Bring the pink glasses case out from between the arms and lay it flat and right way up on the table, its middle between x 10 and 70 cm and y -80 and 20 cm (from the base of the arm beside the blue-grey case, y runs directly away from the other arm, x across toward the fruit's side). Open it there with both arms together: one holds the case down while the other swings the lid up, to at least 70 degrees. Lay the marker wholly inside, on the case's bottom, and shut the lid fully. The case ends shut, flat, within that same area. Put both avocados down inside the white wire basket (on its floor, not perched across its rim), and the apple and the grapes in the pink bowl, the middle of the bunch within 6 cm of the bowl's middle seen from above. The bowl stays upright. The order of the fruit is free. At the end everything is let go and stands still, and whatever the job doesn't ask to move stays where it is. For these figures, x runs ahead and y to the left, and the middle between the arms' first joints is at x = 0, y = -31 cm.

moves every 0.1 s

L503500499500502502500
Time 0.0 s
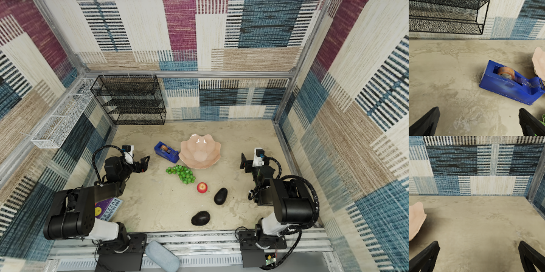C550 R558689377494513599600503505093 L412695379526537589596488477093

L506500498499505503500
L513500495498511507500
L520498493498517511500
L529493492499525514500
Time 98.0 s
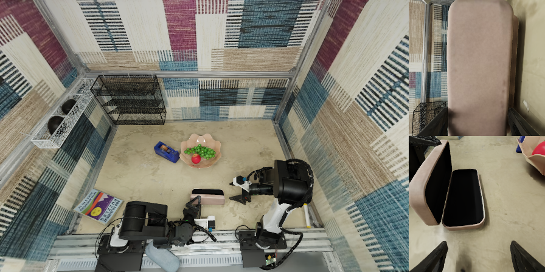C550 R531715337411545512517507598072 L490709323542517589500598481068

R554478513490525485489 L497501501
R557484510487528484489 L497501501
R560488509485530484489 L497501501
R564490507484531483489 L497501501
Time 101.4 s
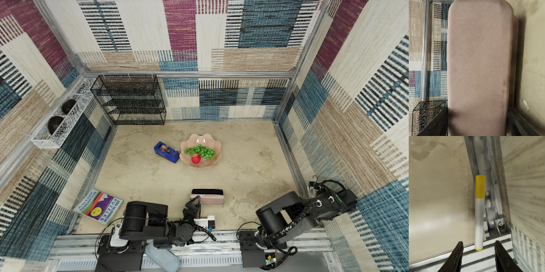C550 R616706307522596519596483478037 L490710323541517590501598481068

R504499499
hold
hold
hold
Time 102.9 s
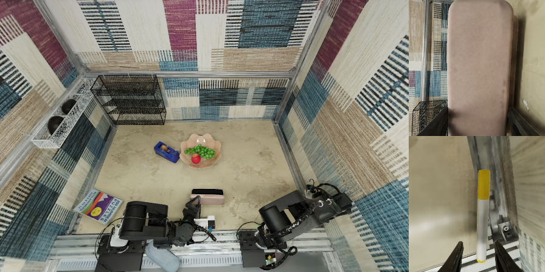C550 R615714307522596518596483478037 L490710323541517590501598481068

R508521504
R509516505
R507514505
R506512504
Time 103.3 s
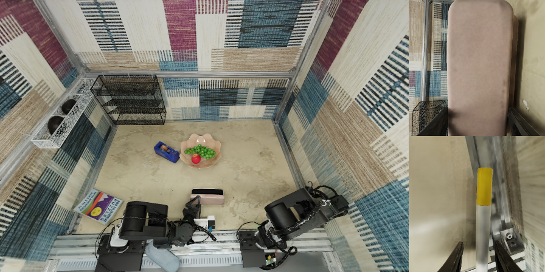C550 R617719307523595519596481478037 L490710323541517590501598481068

R504512503
R503509502
R501506502
R500505502
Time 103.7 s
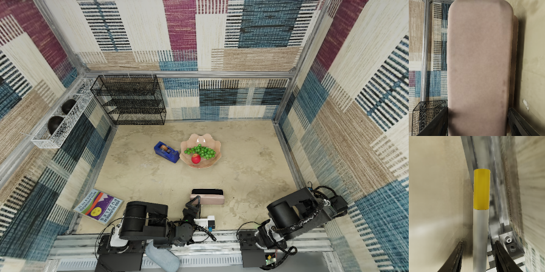C550 R618721307525595519595480478037 L490710323541517590501598481068

R499505501
R498505501
R498505501499501502494
R498505501499501503494
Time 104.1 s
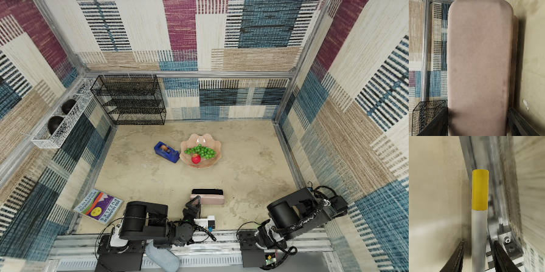C550 R619721307525595519595479478033 L490710323541517590501598481068

R498505501500501503489
R498505501500501503489
R498504502500501502489
R498504502500501502489
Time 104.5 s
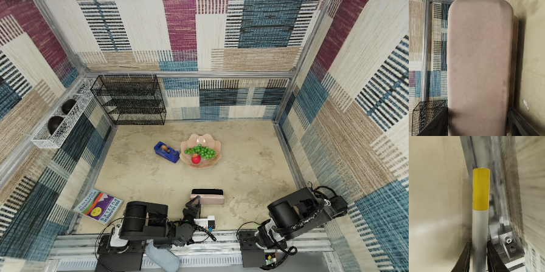C550 R618721307525595519595479478018 L490710323541517590501598481068

R498504502500501502490
R498504502500501502492
R498504502500501502495
R498504502500501502495
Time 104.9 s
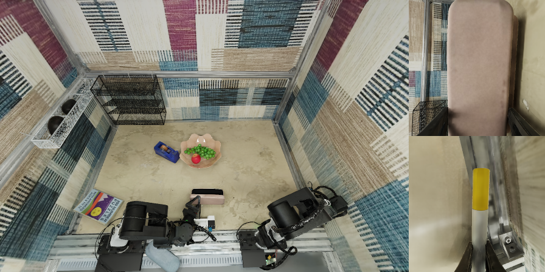C550 R619721307525595519595479478015 L490710323541517590501598481068

R498502502500501502504
R498500502
R498498501
R498496501
R498496502
R498496502
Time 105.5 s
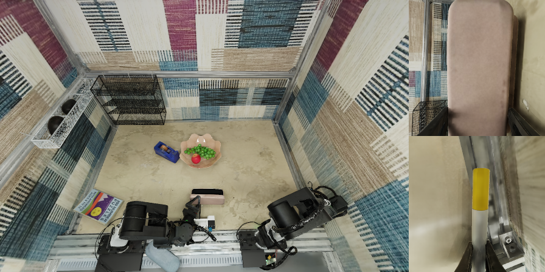C550 R618721307525595519595480478015 L490710323541517590501598481068

R498496502
R499496502
R499496502
R499496502
R499496502
R499496502
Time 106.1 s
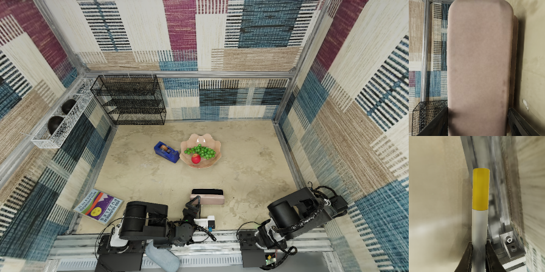C550 R618721307524595518596481478015 L490710323541517590501598481068

R499496502
R501497501
R502497501
R503497501
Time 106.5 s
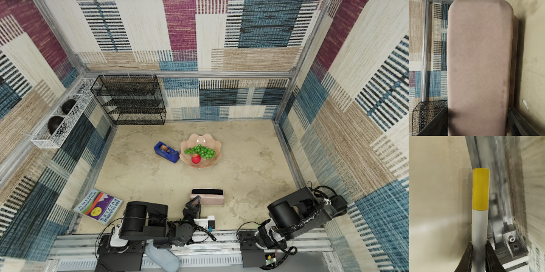C550 R617721307522596518596482478015 L490710323541517590501598481068

R503497501
R504497501
R504497502
R502491502
R501486501
R495475508500497499500
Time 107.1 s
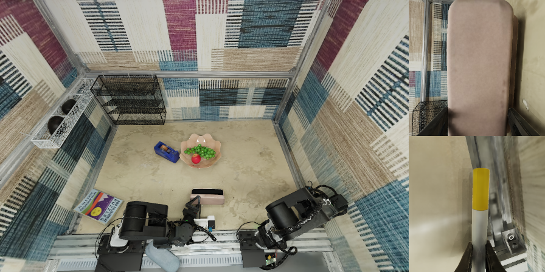C550 R617718307523596518596482478015 L490710323541517590501598481068

R490468514499494501500
R480467528498487504500
R472471538496483506500
R460481546493478509500
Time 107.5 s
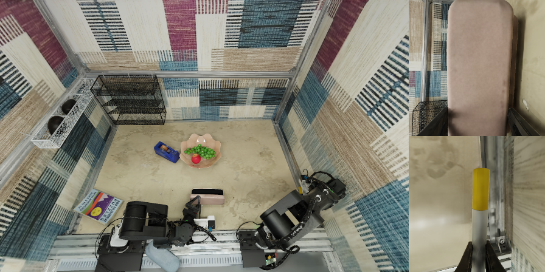C550 R612707319519596521598481495015 L490710323541517590501598481068

R454488549491476511500
R449494546490475512500
R447497542489475511500
R442498537490475510500
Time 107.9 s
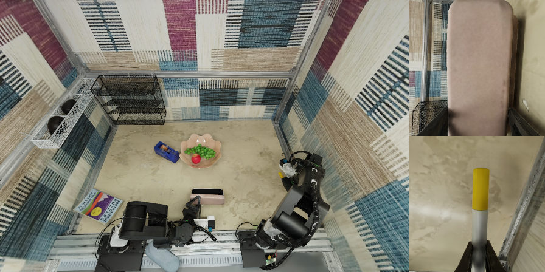C550 R597703338504598518596491528015 L490710323541517590501598481068

R439498534490475510500
R435500528490475510500
R432500524490475510500
R428501518490475511500
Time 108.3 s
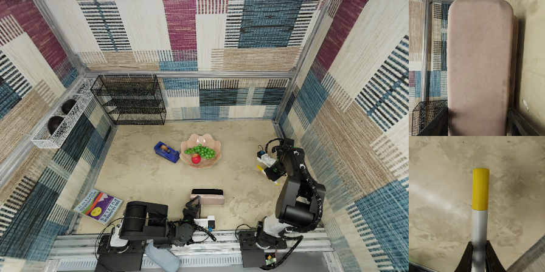C550 R576702349494599509582500557015 L490710323541517590501598481068

R426502513490475511500
R425503506490475511500
R424504500490475511500
R423505493490475511500
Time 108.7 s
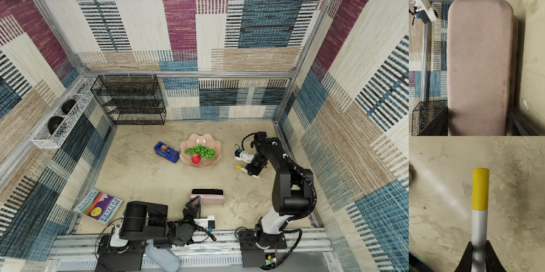C550 R552702354485599498561511578015 L490710323541517590501598481068

R424505488490475511500
R425506481489475511500
R426507476489475511500
R431508471489476510500
